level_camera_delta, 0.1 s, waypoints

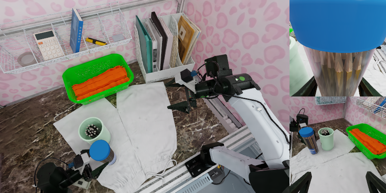R 91 453 284, -94 35 0, 0 -2 100, 93. L -173 635 102, 83 10 55, 56 -1 -83, 67. Camera 744, 0 85 53, 100 0 0

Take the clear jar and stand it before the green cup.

R505518501496503493501 L501498494502501500488
